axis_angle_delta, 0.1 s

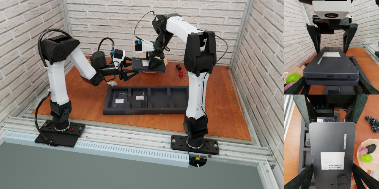R 306 -61 233, 11 44 -89, 94 26 24, 78. L 291 6 210, 25 -96 9, -94 -26 -22, 78. Camera -601 -174 701, 80 13 -59, 16 -99 0

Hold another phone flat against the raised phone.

right position: -0.1 -0.1 -0.6; rotation: -0.16 0.79 -0.59 0.8; gripper: 3.7
left position: 0.0 0.0 0.0; gripper: 3.7
